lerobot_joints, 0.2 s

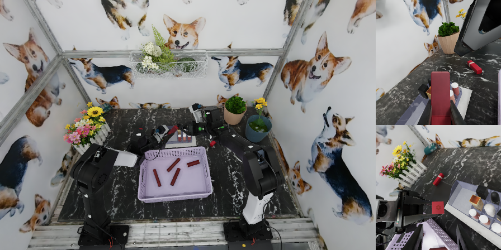R joints 18 102 73 -3 -39 18, 430 -40 196, 40 81 -42, 58 -58 -57, 42. L joints -22 114 51 56 31 17, 437 29 146, 59 -80 -11, -80 -56 -23, 20. Camera -129 -44 889, 64 -2 -77, -3 -100 0
{"right_j1.pos": 17.8, "right_j2.pos": 102.0, "right_j3.pos": 72.7, "right_j4.pos": -2.8, "right_j5.pos": -39.3, "right_j6.pos": 17.7, "right_grip.pos": 45, "left_j1.pos": -22.4, "left_j2.pos": 113.5, "left_j3.pos": 50.9, "left_j4.pos": 55.6, "left_j5.pos": 31.4, "left_j6.pos": 16.9, "left_grip.pos": 21}

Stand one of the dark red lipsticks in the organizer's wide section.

{"right_j1.pos": 18.9, "right_j2.pos": 103.7, "right_j3.pos": 73.9, "right_j4.pos": -1.9, "right_j5.pos": -38.5, "right_j6.pos": 18.5, "right_grip.pos": 45, "left_j1.pos": -22.4, "left_j2.pos": 113.5, "left_j3.pos": 50.9, "left_j4.pos": 55.4, "left_j5.pos": 31.4, "left_j6.pos": 16.9, "left_grip.pos": 7}
